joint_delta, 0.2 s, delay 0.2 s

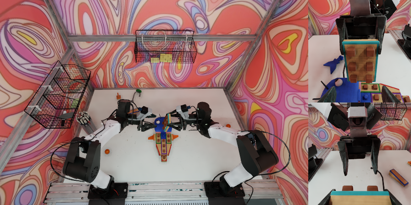R joints 22 93 47 37 -67 -8, 299 -17 226, 2 100 -6, 100 -2 -1, 63. L joints -15 89 54 -4 68 39, 302 60 209, 3 -97 -23, -100 -2 -3, 61. Camera -116 69 891, 63 -1 -78, -1 -100 0

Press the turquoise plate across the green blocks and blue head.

R502499506534496505459 L500497499510514497501
